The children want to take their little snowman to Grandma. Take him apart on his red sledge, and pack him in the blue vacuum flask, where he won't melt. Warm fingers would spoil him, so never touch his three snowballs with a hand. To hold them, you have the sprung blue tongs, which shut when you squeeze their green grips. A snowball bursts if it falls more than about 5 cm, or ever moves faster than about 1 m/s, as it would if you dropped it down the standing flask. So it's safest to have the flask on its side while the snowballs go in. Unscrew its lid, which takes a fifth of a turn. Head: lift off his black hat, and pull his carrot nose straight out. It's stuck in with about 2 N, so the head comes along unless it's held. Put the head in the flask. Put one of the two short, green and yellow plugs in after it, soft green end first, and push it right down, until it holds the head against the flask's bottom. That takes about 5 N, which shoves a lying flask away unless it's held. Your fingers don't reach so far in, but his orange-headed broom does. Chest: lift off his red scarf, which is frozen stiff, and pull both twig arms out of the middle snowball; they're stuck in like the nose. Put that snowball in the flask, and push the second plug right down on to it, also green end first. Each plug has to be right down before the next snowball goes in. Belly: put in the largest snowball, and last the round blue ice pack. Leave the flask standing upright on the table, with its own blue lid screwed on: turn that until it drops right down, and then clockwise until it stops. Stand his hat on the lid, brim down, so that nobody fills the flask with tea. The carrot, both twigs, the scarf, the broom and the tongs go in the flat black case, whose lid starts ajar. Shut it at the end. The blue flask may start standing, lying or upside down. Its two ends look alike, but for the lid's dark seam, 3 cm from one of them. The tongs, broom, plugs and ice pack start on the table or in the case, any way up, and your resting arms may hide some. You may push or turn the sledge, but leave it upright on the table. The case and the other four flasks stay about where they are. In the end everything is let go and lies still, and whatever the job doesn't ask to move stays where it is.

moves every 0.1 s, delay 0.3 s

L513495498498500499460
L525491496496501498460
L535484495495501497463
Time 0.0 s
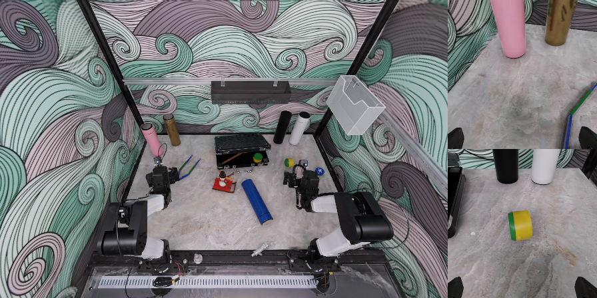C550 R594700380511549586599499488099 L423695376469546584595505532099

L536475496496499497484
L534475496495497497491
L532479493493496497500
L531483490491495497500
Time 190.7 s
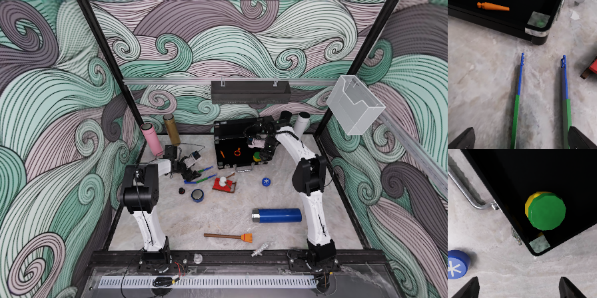C550 R554694403500598517545484588071 L463709387561572534547503412080

R491517522502515513500 L505497489496504496500
R491516518501512512500 L505496491497503496500
R492516517501511511500 L505496492497503496500
R493518516500510510500 L503496494497502497500
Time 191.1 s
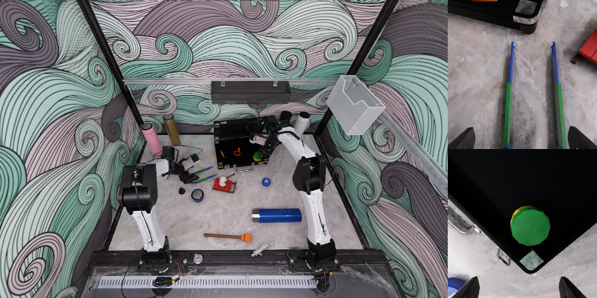C550 R554698409492598520560489579071 L461710385561573531544502410080

R495519512499508508500 L502496496498501498500
R495520512499508507500 L501496499
R494519512499508508500 L500496502
R494518511499507507500 L499496504
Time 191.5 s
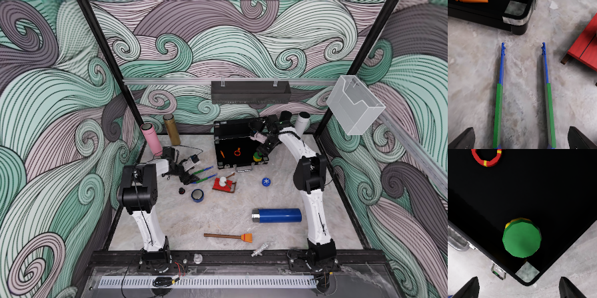C550 R554698412487597522567492574071 L462710382564572527541498409080

R496518509499505506500 L499496504
R496517507499504504500 L499497503
R496516505499503503500
R496515505499502503500
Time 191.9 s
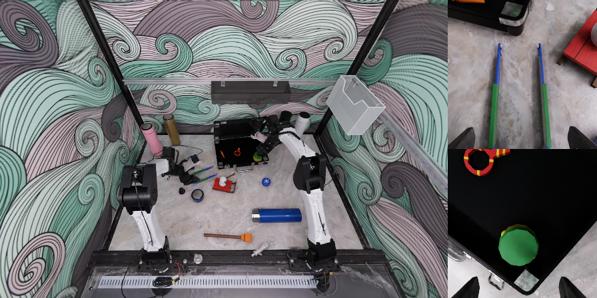C550 R553699414484596524571495570071 L462709382564571527541498409080

R496514505499502503500
R497513504499502502500
R498509502
R499505501
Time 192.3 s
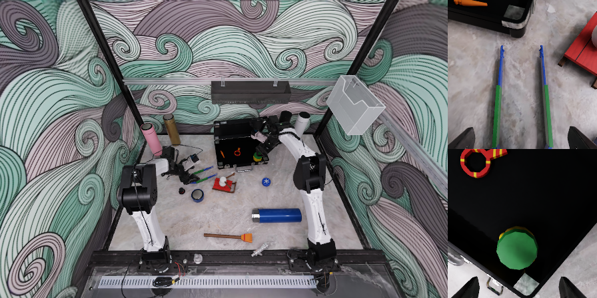C550 R553700415483596524572496569071 L462709382564571528541498409080

hold
hold
hold
hold
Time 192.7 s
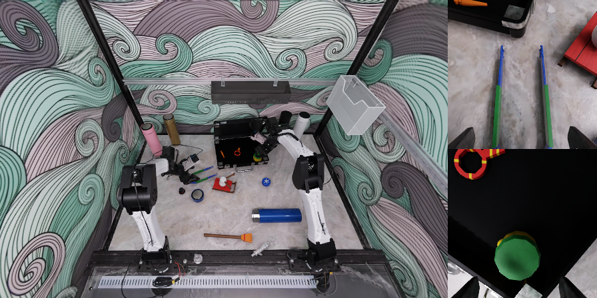C550 R552703415482596523573497568071 L462709382564571528541498409080

hold
R496507501500499500494 L506508502
R492514502500499500494 L511513503
R492515502 L511515503
R493517502 L512521500
R493515502 L510527498496500501500
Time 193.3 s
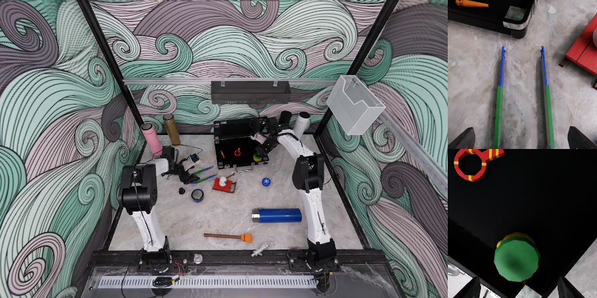C550 R552704416482595524573497568065 L463708384564571530542500409080

R492512503 L509531496495500501500
R492511502 L507531495494500501500
R492509501 L505527494495500502500
R493509501 L505525494495499502500
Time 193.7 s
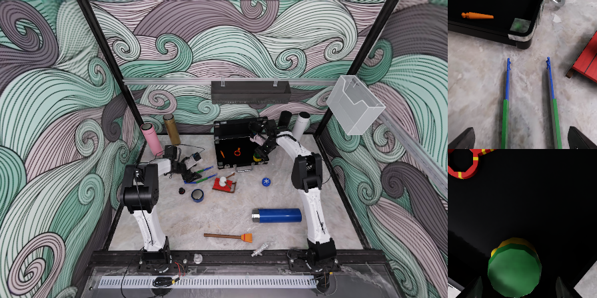C550 R552709417482596523574498567065 L466709386565569531541502409080

R493509501 L506525494495499502500
R493510501 L506527494495500501500
R494510501 L506528493494500501500
R494507500 L504525493494500502500
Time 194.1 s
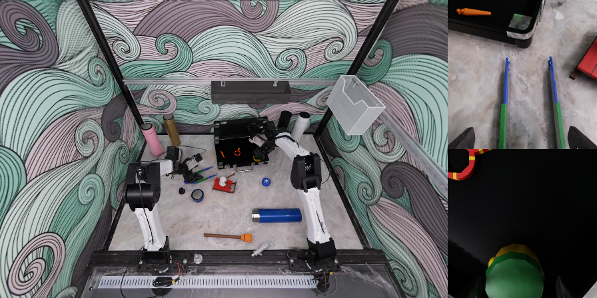C550 R551711417482595523574498567065 L467711387565569531541503409080

R494504499 L503522492495500502500
R495502499 L502519492495500502500
R495502499 L502519492495499502500
R495501499 L501519492495499502500
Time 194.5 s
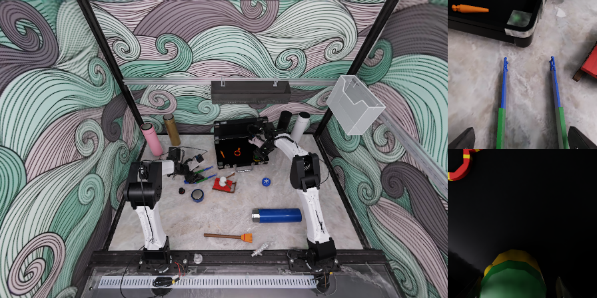C550 R551713418482596523574498567065 L468714387565569531541502409080

R496501499 L502519491495500502500
R497501499 L501517492495500501500
L501512494497500501500
L500505497
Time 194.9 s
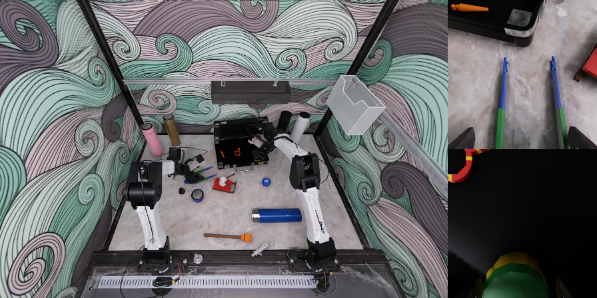C550 R550713418481595523573498568065 L468715387565570530541501409080

hold
hold
L500498501
hold
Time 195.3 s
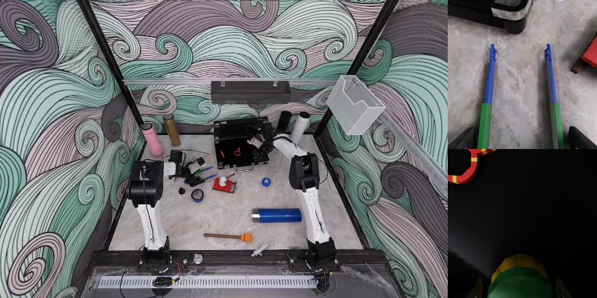C550 R549714417481596523573498568065 L468719385564572528541498409080

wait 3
R501500500500500500477 L500499501500500500478
R501500500500500500477 L500499501500500500478
R501500500500500500487 L500499501500500500487
R501500500500500500492
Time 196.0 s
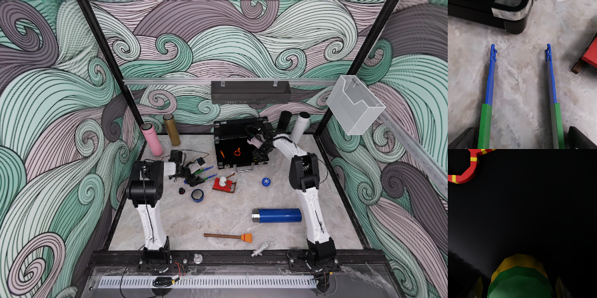C550 R549714417482596523573498568055 L468719385564572528542499409071

R501500500500500500492
R501500500500500500492
hold
hold
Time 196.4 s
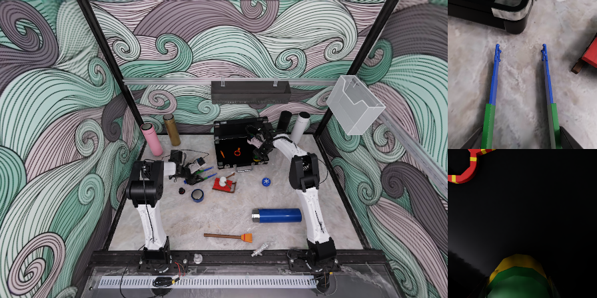C550 R549714417482596523573498568051 L468719385564572528542499409060

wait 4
R500493501 L495485502
R500487501498500499490 L491471502502500501500
R500482502 L488461503503501501500
R500473500 L482455499504505500500
R502469494 L476456496504510498500
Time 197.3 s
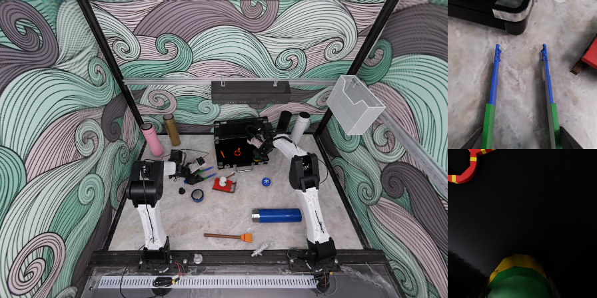C550 R549713417482596523573498568051 L468717385564572527541497409060

R508464487497498501490 L471471489500513499500
R514461483497496503490 L469486481497515501500
R511470482497495503490 L481496479495513500500
R512463482500492503490 L488500471494515503500
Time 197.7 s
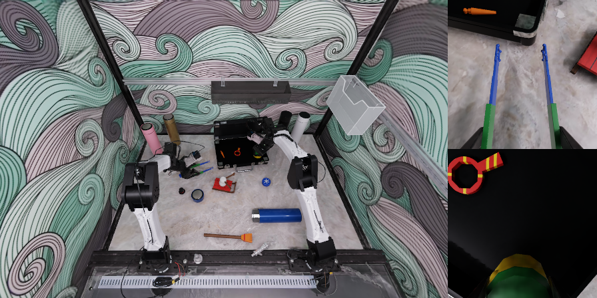C550 R549705419482595524573497568051 L460705388564572528538503407060

R509454480504489502490 L493498465493517505500
R509452476505486502490 L503493460495519505500
R510452474506485501490 L512491457496519505500
R513460472506483501490 L521491455496517505500
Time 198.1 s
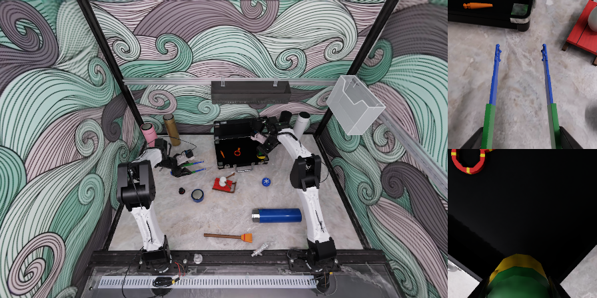C550 R555703414481597517571501571051 L454702383563575518526501403060

R516469469505481501490 L528488455497516504500
R520478468505480502490 L529494465498511503500
R521482469506479503490 L525502476498507502500
R519484468506478503490 L514506485498502501500
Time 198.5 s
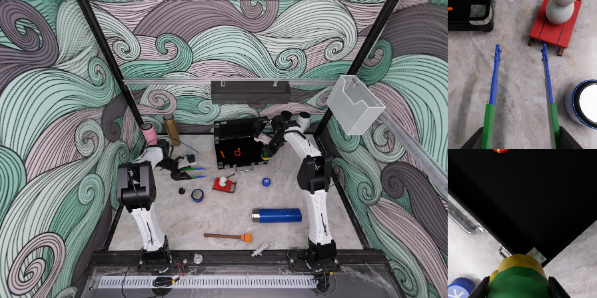C550 R559696405480597514560500580051 L460700374562579506509500400060

R518484469507477504490 L505504492
R516489471507477504490 L500501495
R515494471507478504490 L499499496
R514501473507479504490 L499499495
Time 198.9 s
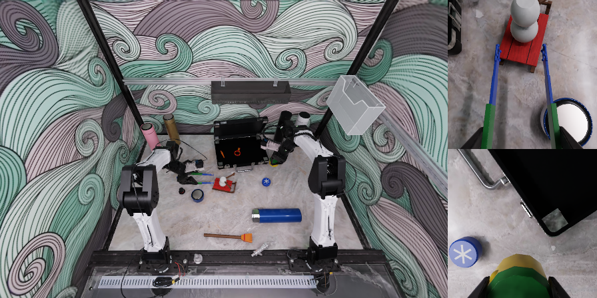C550 R568697393478597509546502589051 L467701369561579500502499400060

R512506475506480504490 L499499494
R511510479507481504490 L499499495
R509510483507483503490 L499498497
R505503489507487503490 L499498499
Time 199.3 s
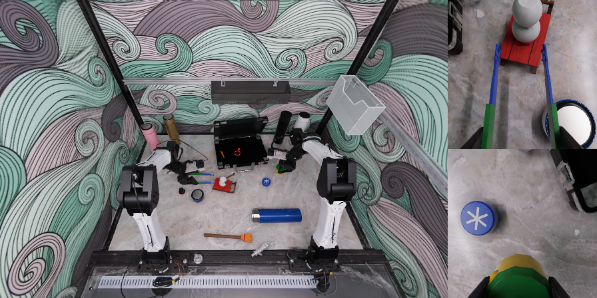C550 R574703383475597505529503596051 L467701369561579501503499400060

R501500495507490503490
R500498499507492503490
R499499497506494503490
R499499497505495503490
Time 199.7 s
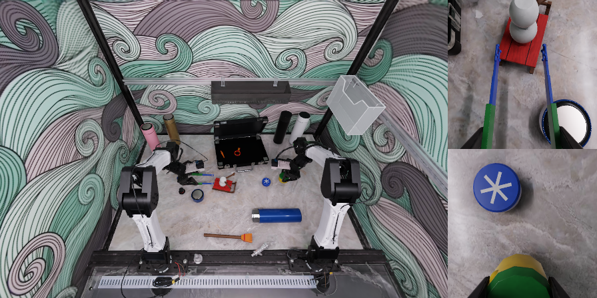C550 R578711377474597502518502598051 L466700369561579501503500400060

R499496498505496503490
R497494500504497503490
R496493501504498504490
R496495501503498504490
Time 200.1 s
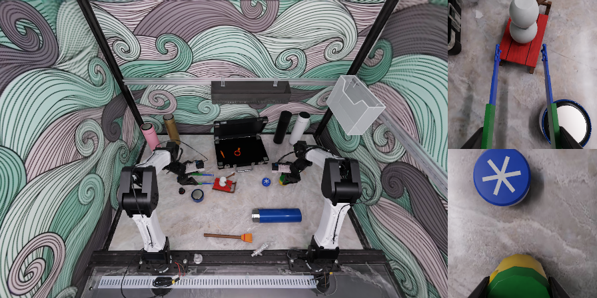C550 R579715376474596503513500599051 L466700369561579501503500400060

R496497499502498503490
R496499499502498503490
R497499498501499502490
R498499498
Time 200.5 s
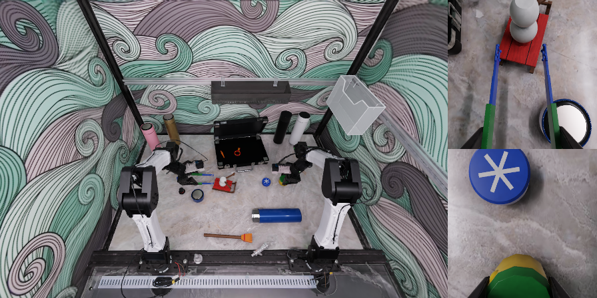C550 R579715377473596505512498599051 L466700369561579501503499400060

R498499498
R498499498
R498499497
R498499497
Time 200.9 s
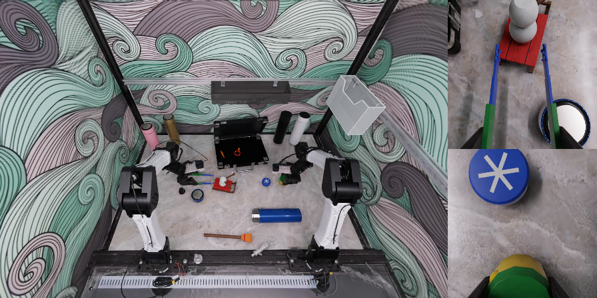C550 R579715377471596506513498599051 L466700368561579501503499400060

R498499497
R498499497
R498499497 L506500500
R498499497 L510500500
R498499497 L512500500
R498499497 L512499501
R498499497 L512498502
R498499497 L511498503
R498499497 L512499503
R498499497 L512499503
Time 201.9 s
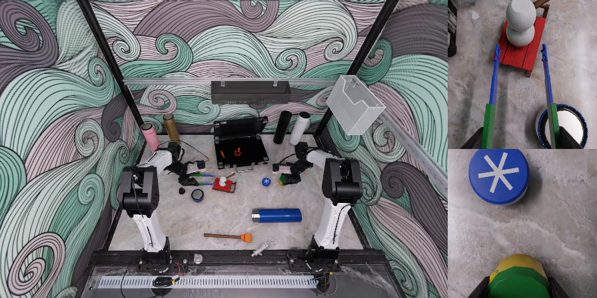C550 R579715377471596506513498599051 L469701368561579500504497400060

R498499497 L510499503
R498499497 L507498503
R498499497 L504498503
R498499497 L503498503
